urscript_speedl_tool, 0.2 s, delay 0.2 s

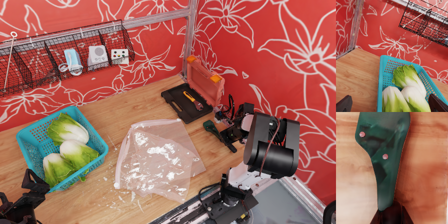R 267 720 477, -16 92 35, 88 -3 47, 22. L -431 528 191, -59 3 80, 74 -36 56, 94. Camera 742, 1 75 67, 100 -1 0

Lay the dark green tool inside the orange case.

speedl(in_tool([0.116, -0.005, -0.033, -0.01, -0.02, 0.01]), a=5) # right
rq_move(255) # right
speedl(in_tool([0.000, 0.000, 0.000, 0.00, 0.00, 0.00]), a=5) # left
rq_move(0) # left
